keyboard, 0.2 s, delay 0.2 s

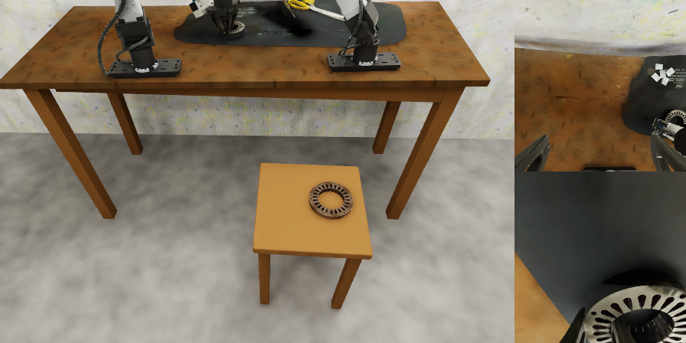R -107 516 1056, 4 100 -1, 39 -1 92, 23. L -379 227 1146, 1 89 46, 100 -3 4, 93. Camera 539, -2 75 67, 100 2 0

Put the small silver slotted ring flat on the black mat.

R> f1 x23
